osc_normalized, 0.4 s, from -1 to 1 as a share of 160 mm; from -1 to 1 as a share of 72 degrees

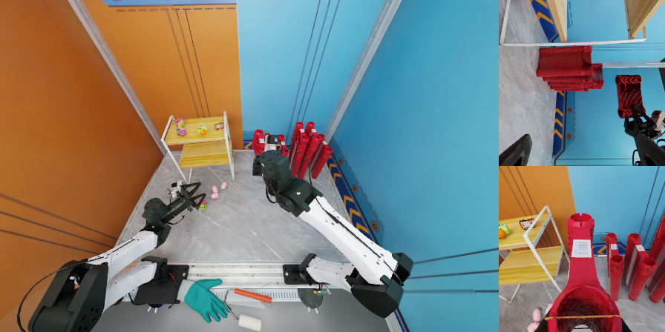R 345 -112 378, 95 15 -28, 11 -98 -15, 36. L 297 158 203, 69 -72 0, 0 0 100, 92. Camera -54 -62 794, 64 0 -77, 0 -100 0

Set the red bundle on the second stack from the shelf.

[0.527, -0.096, -0.038, -0.017, -0.004, -0.005, 1.00, -0.002, -0.001, -0.001, 0.000, 0.000, 0.000, -1.00]
